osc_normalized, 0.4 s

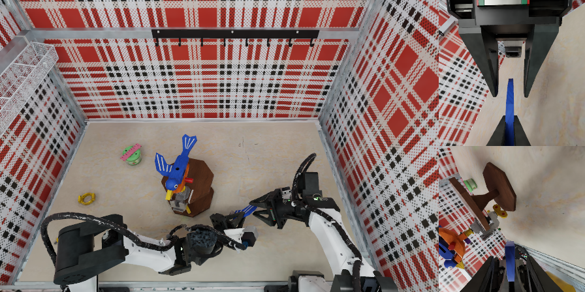R 230 -181 139, 29 78 -55, -57 -32 -75, 36. L 206 -139 137, 67 -72 -16, -55 -34 -76, 7. Camera -124 -61 876, 64 -1 -77, -1 -100 1

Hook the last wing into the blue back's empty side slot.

[0.003, 0.001, -0.001, 0.000, 0.000, 0.000, 0.22, 0.001, -0.003, -0.010, -0.001, 0.008, 0.003, 1.00]
